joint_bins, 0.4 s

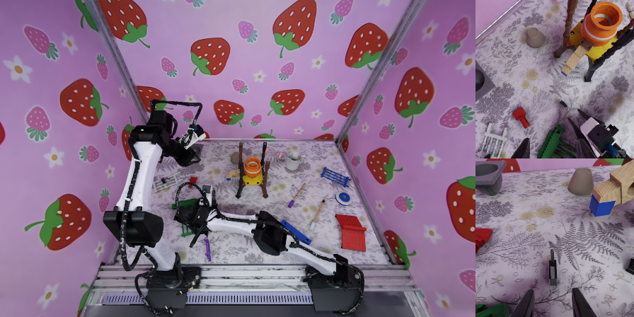R joints 72 156 137 -50 63 67, 318 187 66, 90 -12 -42, -14 -99 -1, 32. L joints -1 96 112 -80 25 44, 366 227 305, 37 -44 -82, -77 -64 0, 39. Camera -124 55 882, 64 0 -77, 0 -100 -1

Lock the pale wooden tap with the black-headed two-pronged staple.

127 128 128 129 128 127 86 128 128 128 128 128 128 108
